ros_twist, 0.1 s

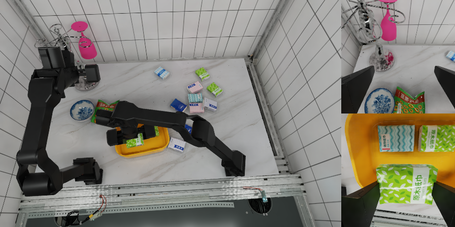R 126 120 109, 0 1 -100, 16 -99 -1, 63. L 350 306 306, 79 1 -62, 1 -100 -1, 86. Camera -169 -16 893, 47 -3 -88, -6 -100 0

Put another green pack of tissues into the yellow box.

right_twist: {linear: {x: -0.021, y: 0.018, z: -0.005}, angular: {x: 0.00, y: 0.00, z: -0.03}}
right_gripper: {position: 0.058}
left_twist: {linear: {x: 0.000, y: 0.000, z: 0.000}, angular: {x: 0.00, y: 0.00, z: 0.00}}
left_gripper: {position: 0.086}
